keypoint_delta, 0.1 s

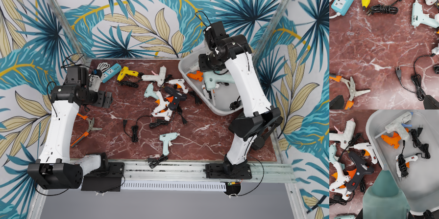R 173 597 544, -6 87 49, 99 0 11, 40. L -294 680 439, 12 86 50, 97 0 -23, 91. Camera 928, -1 87 49, 100 2 0

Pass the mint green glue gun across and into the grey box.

R503505523537495513458496504 L500500500505500499496500501
